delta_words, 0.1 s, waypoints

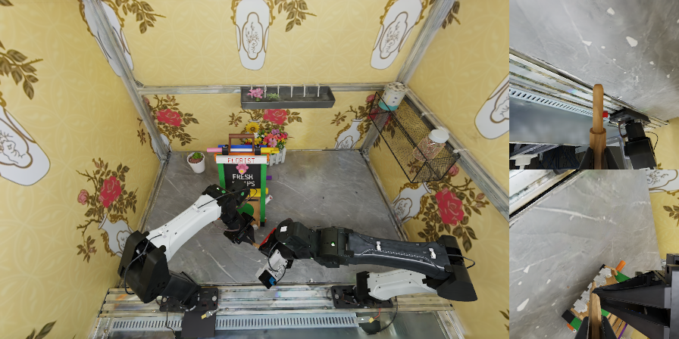R 18 681 245, -67 71 23, -59 -69 41, 10. L -23 724 290, 46 85 -26, 67 -14 73, 10. Camera 889, -1 76 65, 100 1 0

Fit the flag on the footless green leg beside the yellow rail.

R right 0 tipaway 0 close 10 L right 0 tipaway 0 open 20
